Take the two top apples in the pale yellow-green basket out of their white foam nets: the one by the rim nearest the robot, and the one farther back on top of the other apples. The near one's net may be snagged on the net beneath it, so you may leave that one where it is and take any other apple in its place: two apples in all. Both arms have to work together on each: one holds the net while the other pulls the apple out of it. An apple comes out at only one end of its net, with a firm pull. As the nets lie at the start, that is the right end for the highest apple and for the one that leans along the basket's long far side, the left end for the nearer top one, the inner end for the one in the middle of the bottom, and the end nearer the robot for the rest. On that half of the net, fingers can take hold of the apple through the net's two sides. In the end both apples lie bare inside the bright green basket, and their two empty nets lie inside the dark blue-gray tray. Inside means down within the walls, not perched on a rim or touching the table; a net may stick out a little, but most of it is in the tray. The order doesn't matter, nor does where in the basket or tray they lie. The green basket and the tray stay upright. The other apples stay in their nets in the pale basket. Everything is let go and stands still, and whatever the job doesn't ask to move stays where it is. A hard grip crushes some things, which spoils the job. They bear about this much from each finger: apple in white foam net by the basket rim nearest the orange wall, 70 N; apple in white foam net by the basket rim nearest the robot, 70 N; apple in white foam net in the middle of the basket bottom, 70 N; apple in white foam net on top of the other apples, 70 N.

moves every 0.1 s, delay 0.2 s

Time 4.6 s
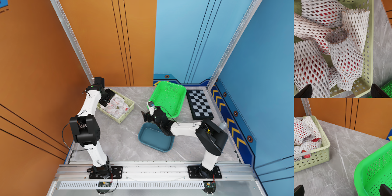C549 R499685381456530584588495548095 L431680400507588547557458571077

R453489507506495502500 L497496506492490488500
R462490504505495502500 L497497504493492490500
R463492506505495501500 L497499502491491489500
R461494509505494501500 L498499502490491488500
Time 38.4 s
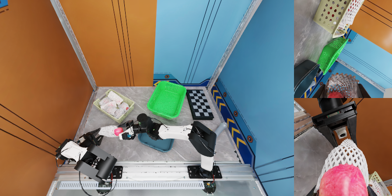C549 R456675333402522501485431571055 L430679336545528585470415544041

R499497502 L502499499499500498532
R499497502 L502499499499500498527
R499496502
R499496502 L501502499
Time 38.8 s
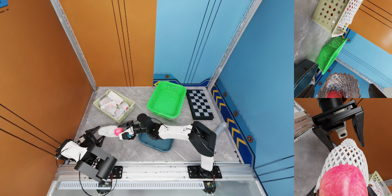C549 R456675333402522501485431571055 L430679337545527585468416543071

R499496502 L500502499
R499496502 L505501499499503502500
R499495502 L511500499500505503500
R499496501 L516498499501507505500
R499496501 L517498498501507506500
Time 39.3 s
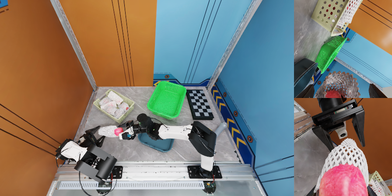C549 R456675333403522501485432572055 L431678337546526585468416543072

R499496502 L515499498501506505500
R499496502 L509501499499504502500
R499496502 L508502499499503501500
R499496501 L507502499499503501500
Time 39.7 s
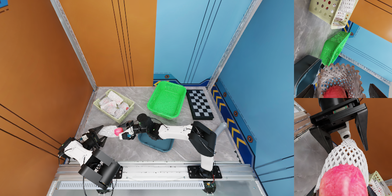C549 R456675333403522501485432572055 L436677336550527582476413543072

R499496502 L508501499500504502500
R499496502 L508502500500503502500
R499496502 L507502500500503502500
R499496501 L506501500500503502500
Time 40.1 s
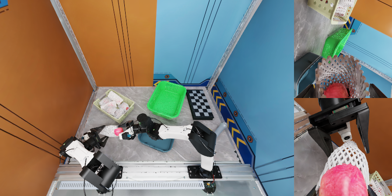C549 R456675333403522501485432572055 L439676336554527580479412544072

R499496501 L503503500
R499496502 L501504501
R499496502 L500504501499500501460
R499496501 L499504501499500501460
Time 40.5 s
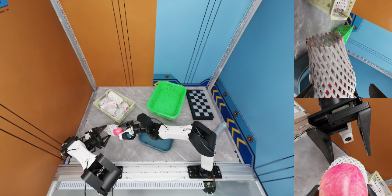C549 R456675333403522501485432572055 L441676336556527579482412543072

L499503501500499501460
L500502500500500500467
R499502498 L500502500499500500475
R498499497 L500503500
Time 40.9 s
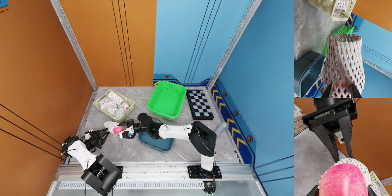C549 R456674334402520503488431571055 L441676336555528579482412544015

R498499497 L500503500
R498499497 L500503500
R498499497 L500503500
R498499497 L500503500
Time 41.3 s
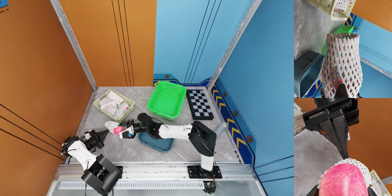C549 R456674335402521503487431571055 L441676336556527579482412544000

R498499497 L500503500
R499499497 L500503500
R499499498 L500503500
R499499498 L500503500
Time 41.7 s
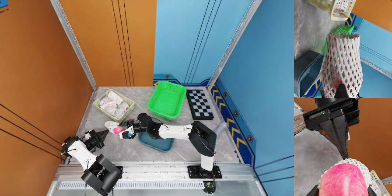C549 R456674334402521503487430570055 L441676336556527579481412544000

R499499498 L500503500
R499499498 L499503500
R499499498 L499503499
R499499498 L499503499
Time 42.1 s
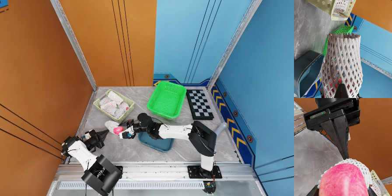C549 R456674334402521503487430570055 L441676336556527578482412544000

R499499498 L499503499
R499498499 L500503499
R499498499 L500503499
L500503499
R499498500 L500503499
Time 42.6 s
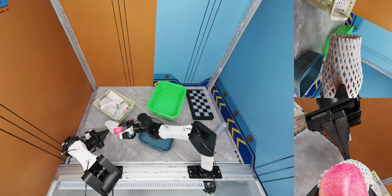C549 R456674334402521503487430570055 L441676336556527578482412544000

L500503499
R500498501 L499503499
R500498501 L497502496499500501530
R500498501 L495501493499500501530
R499497501 L496501493499500501540
R500497504 L498500495500501502540
R500497505 L500499497500502503540
R500497506 L500498497500501504534
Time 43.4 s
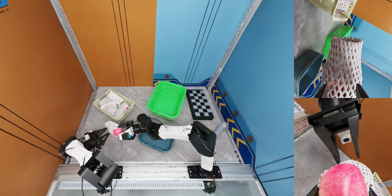C549 R455674332402522501485430570055 L440676335556527579479413544048

R500497506 L499499498500500503519
R500497506 L498499498500500503508
R501497506 L498499499
R501498506 L498499499
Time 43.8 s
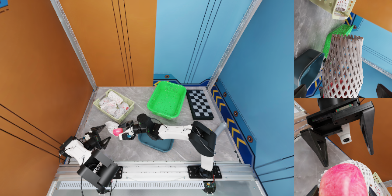C549 R455674332402522501485430570055 L440676335556526578480412544091

R501498506 L498500499
R501498506 L497500503499504502500
R501498506 L497501507498507501500
R501498505 L495503516498513501500
R500498505 L494505522499518501500
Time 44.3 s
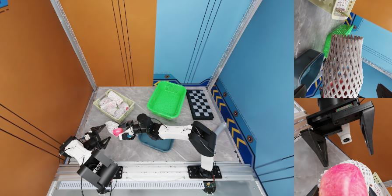C549 R455674332402521501485430570055 L440676335557526578481412544092

R500498503 L493507523499518501500
R500498503 L494507522500517502500
R500499503 L502506517502515504500
R500498504 L508506514502514503500
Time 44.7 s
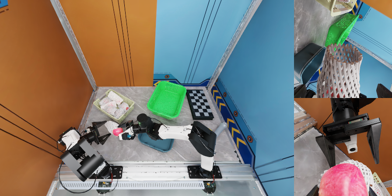C549 R455674332402521501485430570055 L440677342571525565484415550092

R500499504 L507506509501510503500
R500499504 L506506507501507502500
R500499503 L505505507501505502500
R500499503 L506504507500505502500
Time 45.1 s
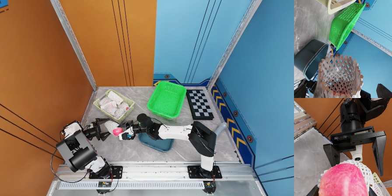C549 R455674332402521501485430570055 L442679345579525555491414551092

R500499503 L506504507500504501500
R500499503 L503503507
R500499503 L503503507500502500500
R500499503 L503503507
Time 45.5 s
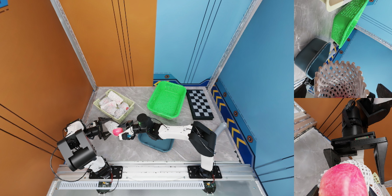C549 R455674332402521501485430570055 L445680347582526550496414551092

R500499503 L504502507499502499500
R500499503 L502501505
R500500503 L500501504
R500500502 L498500503
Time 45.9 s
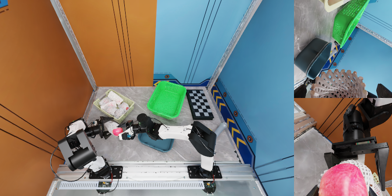C549 R455674332402521501486430570055 L447681348584526548498414551092

R500500502 L497500503
R500500502 L498500503
R500500502 L498500503
R500500502 L498500503
